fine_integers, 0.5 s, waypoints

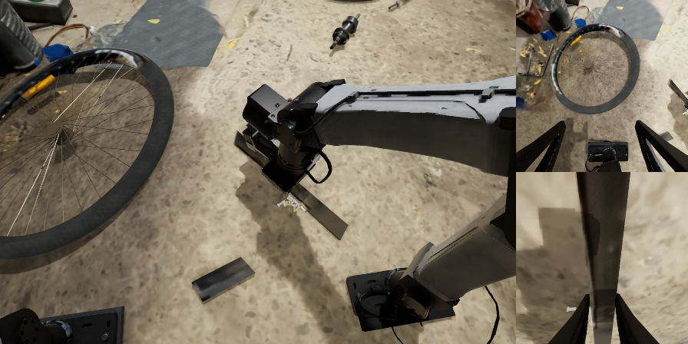R 246 -128 18, 2 -4 -100, 62 -78 5, 35. L 270 354 311, 47 -1 -88, 1 -100 2, 95. Camera 45 -5 546, 39 -11 -91, -14 -99 6
24600,-12823,1781,29201,10190,51,3549,26963,35440,31075,30354,208,7585,9460

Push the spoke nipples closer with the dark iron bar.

26085,-15105,1443,30297,8446,-171,3458,26953,35432,31076,30351,208,7581,9460
